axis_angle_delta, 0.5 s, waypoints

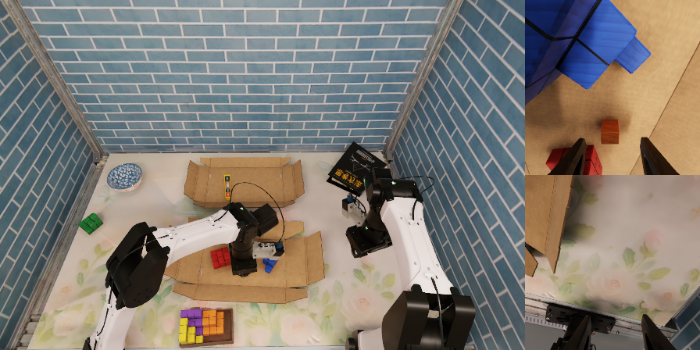R 231 -326 170, -1 0 -100, 34 -94 -1, 44. L 250 -13 36, -2 2 -100, -99 -16 1, 50. Camera -119 -62 895, 64 -1 -77, -1 -100 0

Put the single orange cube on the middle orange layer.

right position: 0.0 0.0 0.0; rotation: -0.39 -0.49 -0.78 0.1; gripper: 4.3
left position: 0.3 -0.4 -1.2; rotation: -0.70 -0.63 -0.33 1.5; gripper: 5.1
